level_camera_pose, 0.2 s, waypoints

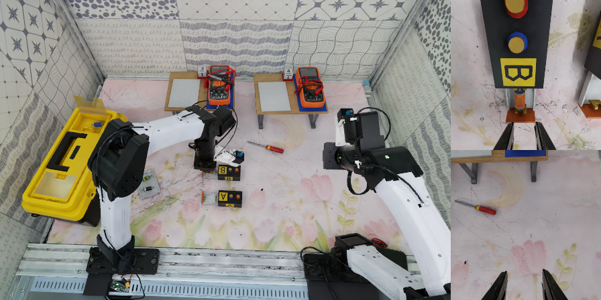R 284 650 391, 2 81 58, 100 -1 -3, 36. L -73 804 437, -4 100 0, -6 0 -100, 23. Camera 863, -1 85 53, 100 2 0
R571663348502581558600499497036 L482701359496600500494500400023

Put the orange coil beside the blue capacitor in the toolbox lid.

L484701361499600502494502400024
